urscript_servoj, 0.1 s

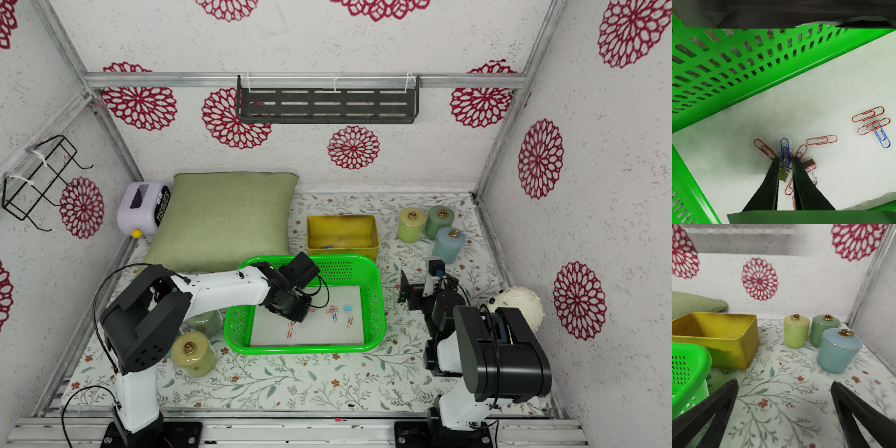R joints -2 91 8 72 -7 -1, 352 -299 116, 98 8 -17, 8 -100 0, 93. L joints -46 113 72 -35 -7 -22, 298 26 25, 28 -10 -96, -40 -92 -2, 15. Camera -143 -77 861, 67 0 -75, 0 -100 1
servoj([-0.0374, 1.5928, 0.1455, 1.2542, -0.1179, -0.0088]) # right
rq_move(0) # right
servoj([-0.8026, 1.9729, 1.2556, -0.6068, -0.1165, -0.3769]) # left
rq_move(213) # left

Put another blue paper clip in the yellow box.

servoj([-0.7995, 2.0247, 1.2601, -0.6184, -0.1061, -0.3753]) # left
rq_move(255) # left
